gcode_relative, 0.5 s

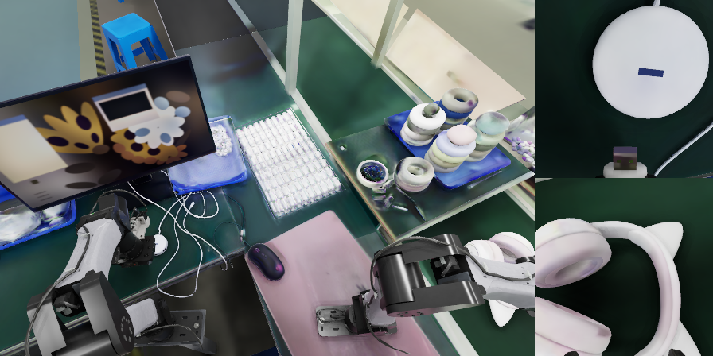R 43 -627 151, 28 -60 -75, -96 -21 -19, 53. L 166 316 50, 3 1 -100, 8 -100 0, 23. Camera -110 -28 834, 57 -1 -82, -3 -100 -1

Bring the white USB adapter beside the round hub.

T1 G91 G1 X39.8 Y42.5 Z15.0 A-2.1 B3.0 C7.0 S53.6
T2 G91 G1 X2.2 Y-17.7 Z-0.3 A0.1 B0.0 C10.1 S0.0
